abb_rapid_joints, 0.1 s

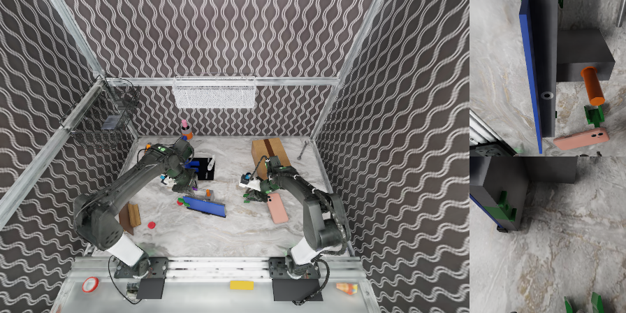R joints 13 93 59 -45 -43 -66, 275 -125 110, -1 69 -72, 99 -8 -9, 35. L joints -29 95 88 -76 19 -105, 258 103 187, -6 -33 -94, 97 -24 2, 33. Camera -105 -61 883, 62 0 -79, 0 -100 1
T_ROB_R: MoveAbsJ [12.9,92.6,58.7,-44.6,-42.7,-66.0], vmax, fine, tool0;
T_ROB_R: g_MoveTo 34.7;
T_ROB_L: MoveAbsJ [-28.8,94.8,87.6,-75.8,18.6,-105.1], vmax, fine, tool0;
T_ROB_L: g_MoveTo 33.0;

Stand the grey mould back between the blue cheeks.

T_ROB_R: MoveAbsJ [7.4,96.2,59.5,-45.1,-48.7,-78.2], vmax, fine, tool0;
T_ROB_R: g_MoveTo 33.9;
T_ROB_L: MoveAbsJ [-31.1,95.2,86.6,-73.4,21.2,-102.2], vmax, fine, tool0;
T_ROB_L: g_MoveTo 34.0;
